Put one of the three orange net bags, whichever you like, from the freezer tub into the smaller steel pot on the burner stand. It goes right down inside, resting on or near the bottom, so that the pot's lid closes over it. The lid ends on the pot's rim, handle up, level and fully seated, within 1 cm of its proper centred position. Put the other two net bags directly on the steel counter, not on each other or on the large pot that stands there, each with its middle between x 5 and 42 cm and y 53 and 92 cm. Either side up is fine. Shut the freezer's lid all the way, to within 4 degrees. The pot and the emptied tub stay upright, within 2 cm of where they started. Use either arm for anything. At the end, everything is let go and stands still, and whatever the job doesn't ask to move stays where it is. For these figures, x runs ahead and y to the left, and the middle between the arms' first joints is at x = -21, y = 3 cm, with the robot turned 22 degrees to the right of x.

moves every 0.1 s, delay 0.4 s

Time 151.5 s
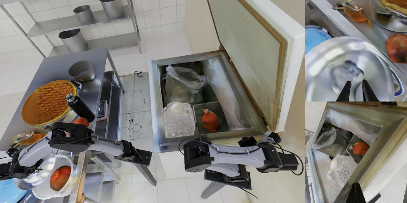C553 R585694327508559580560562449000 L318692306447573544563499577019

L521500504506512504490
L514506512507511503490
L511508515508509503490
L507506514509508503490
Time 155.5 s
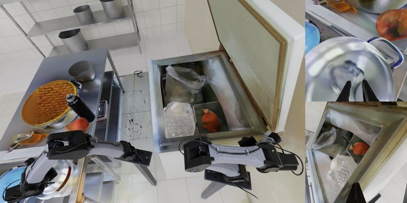C553 R585694327508559580560562449000 L330705302454569556578500563019

L500496502
L500496502
L500496501
L500496501
L500498501
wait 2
L502502502501500497490
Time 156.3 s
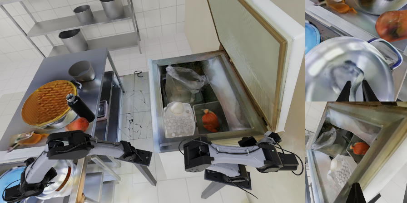C553 R585694327508559580560562449000 L330704302454568557578500563019

L504506503502500494490
L505509504502499491490
L507513505502499490490
L508516505502499489490
L507518504501499489490
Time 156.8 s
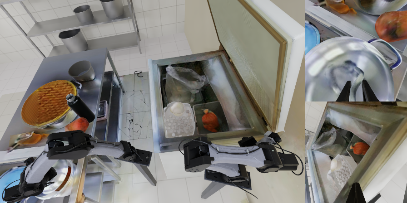C553 R585694327508559580560562449000 L330704302455569557578499563019

L506521502500499491490
L505523502499499493490
L505518501499499495490
L504515501498499496490
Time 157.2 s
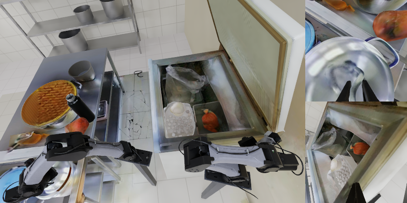C553 R585694327508559580560562449000 L331707303459569559578492563019

L504515501498499495490
L505515502498499495490
L505515502498499495538
L505515502498499495538
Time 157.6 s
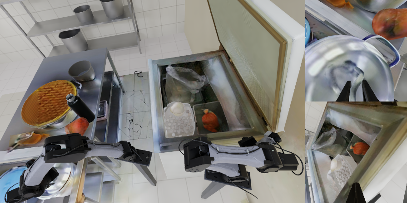C553 R585694327508559580560562449000 L331709303461570560577490562019

L505515502498499495528
L505515502498499495500
L505515502498499495500
L505515502498499495500
L508494500498501499500
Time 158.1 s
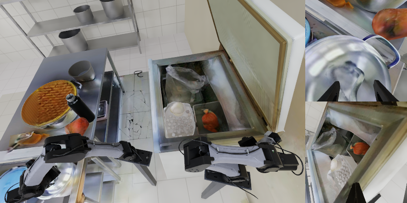C553 R585694327508559580560562449000 L331709303461570560577490562055

L509473498497502504500
L514453508496503507528
L519434522495503510528
L523436533495502508515
L524450541497500505500
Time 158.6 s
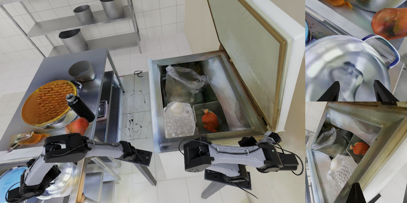C553 R585694327508559580560562449000 L331709303461570560578490562055

L524470543
L518486529500496497500
L513485524498494499500
L511481524496494501500
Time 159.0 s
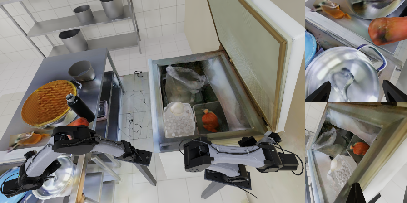C553 R585694327508559580560562449000 L335694309456568558580501560083

L513476531495494502500
L508477524495494503500
L508478522496493503500
L508482523496493502500
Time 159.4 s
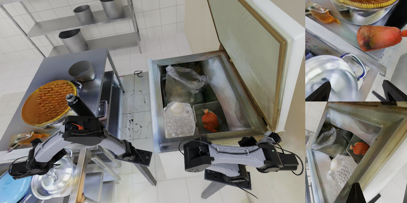C553 R585694327508559580560562449000 L342690322460569560580495559083

L511482528496493502500
L508481523496494503500
L507481521496494503500
L507482523497494503500
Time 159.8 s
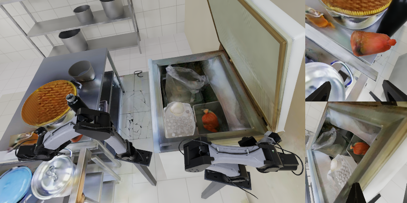C553 R585694327508559580560562449000 L347686334460570558579495561083

L510483528497495503500
L508484522497495504500
L507483521497495505500
L507484523498496504500
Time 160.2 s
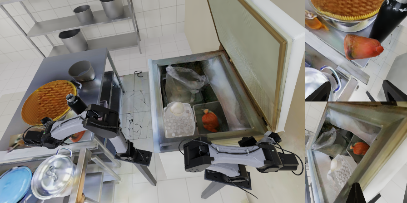C553 R585694327508559580560562449000 L351682344461572558579495561083

L509484529498497504500
L506484523499497505500
L507484521499498505500
L508484523499499506500
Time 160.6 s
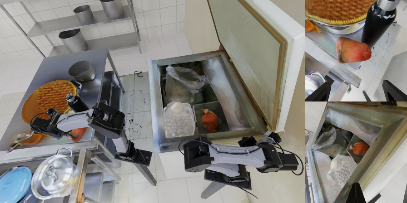C553 R585694327508559580560562449000 L356680357464573558580493559083

L511484529500500505500
L508484523500500506500
L508483521501500506500
L510483522501500507500
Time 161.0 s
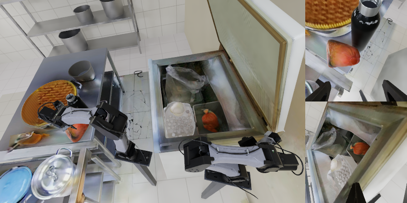C553 R585694327508559580560562449000 L362679367468575559582491556083

L515482528502502507500
L511482523502502507500
L511483521502501507500
L513484521502501506500
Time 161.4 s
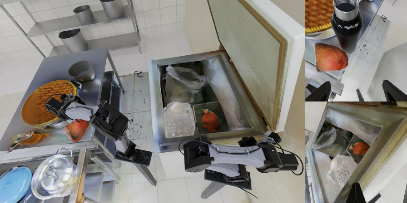C553 R585694327508559580560562449000 L368680377474576560586489550083

L518484527502503506500
L513483521503502506500
L513482519503501506500
L516482520504501506500
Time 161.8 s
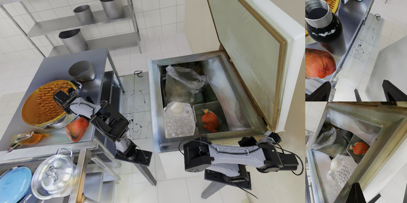C553 R585694327508559580560562449000 L376679387481576562589487543083

L521481524504503506500
L516481520504502507500
L515480517504501507500
L518480518505501506500
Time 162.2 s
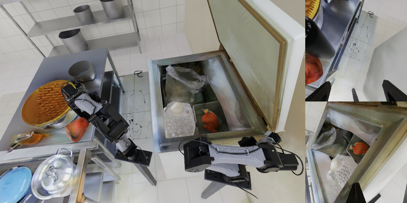C553 R585694327508559580560562449000 L385679394488577563592485536083

L524479522505503506500
L517479517505502506500
L517478516506501506500
L519478516506501506500
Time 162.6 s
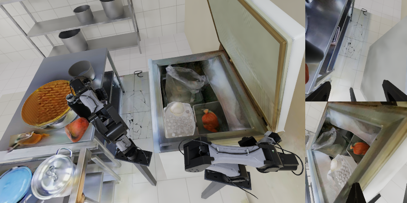C553 R585694327508559580560562449000 L396680401495577563594483528083

L526478519506503505500
L519477516507502506500
L518476514507501505500
L521476514507501505500
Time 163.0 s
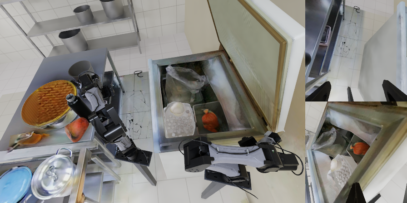C553 R585694327508559580560562449000 L406680406501578563596481521083

L529475516507503505500
L521475514507502505500
L520475512508501505500
L522474512508501504500
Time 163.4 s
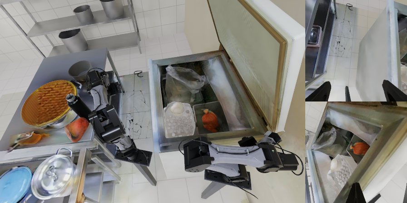C553 R585694327508559580560562449000 L418680410508578562597480513083

L529474512508502504500
L522474511508501504500
L521473510508501503500
L523473509508501503500
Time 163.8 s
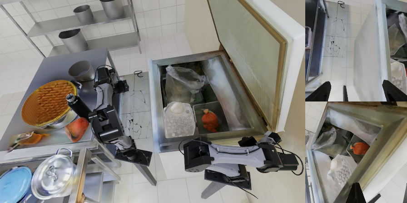C553 R585694327508559580560562449000 L430680413514579560597478505083

L528474508508502503500
L524476507507502502500
L517476506507500502500
L512476505507499502500
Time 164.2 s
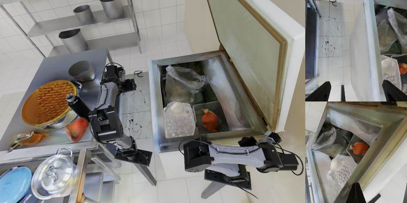C553 R585694327508559580560562449000 L442679414520579558597477498083

L512479504507499503500
L511480503507499503500
L506480504507498503500
L502480504507497503500
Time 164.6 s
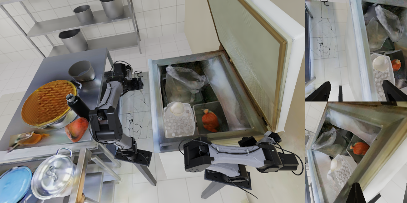C553 R585694327508559580560562449000 L452678414526578557596475490083

L500480505507497503500
L501479505507497503500
L501479505507497502500
L501479505507497502500
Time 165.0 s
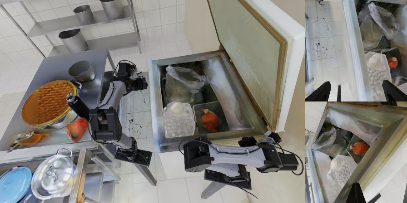C553 R585694327508559580560562449000 L458678413528578555596475487083

L498479506507497502500
L496479506507497503500
L494479506507496503500
L493480506507496503500
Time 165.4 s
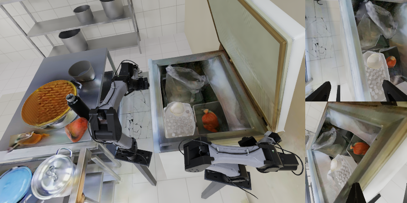C553 R585694327508559580560562449000 L461678412530579554595474486083

L493481506507496503500
L492481506507496503500
L492481506507496503500
L492481506507496503500
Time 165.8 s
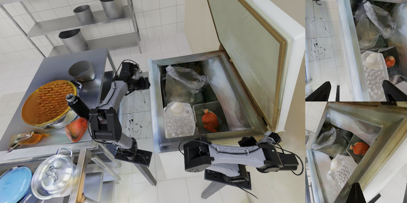C553 R585694327508559580560562449000 L462678412530578555595474485083

L492481506507496503500
L492481506507496503500
L494482505506497503500
L496485503505498502500
L497490502504499501500
L499495500
L499496500
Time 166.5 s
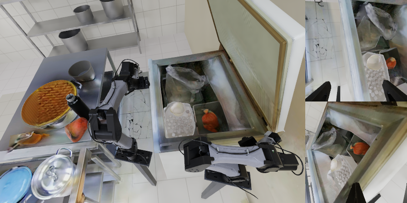C553 R585694327508559580560562449000 L461676413527577557596476487083

L499496500
L499496500
L499496500
L499496500
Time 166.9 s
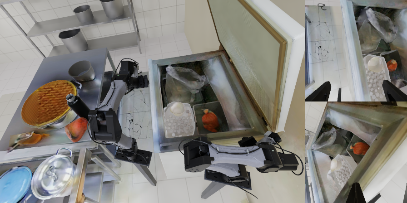C553 R585694327508559580560562449000 L460674414526576559596477487083

L499497500
L500498501
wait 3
L514506501499500499486
L528511500497501498486
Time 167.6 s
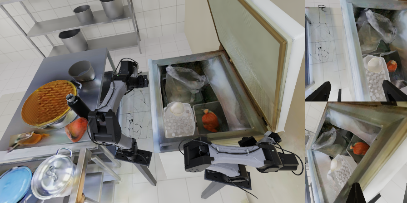C553 R585694327508559580560562449000 L460673414526576560596477487083

L535514500496501497493
L537519502495499497500
L536524505494498497500
L539527505493498497500
L529523506494497498500
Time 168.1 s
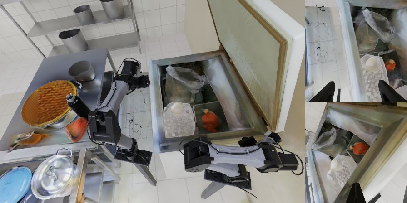C553 R585694327508559580560562449000 L466673413528576559596476485070

L529521506494497498500
L532520507495497497500
L540520507495498497500
L533516507496498497500
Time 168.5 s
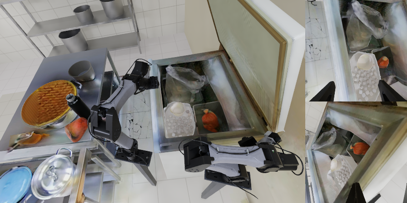C553 R585694327508559580560562449000 L479677411532578554595473484070

L533515508496498497500
L534516508496497497500
L542519508496498497500
L534518506496498498500
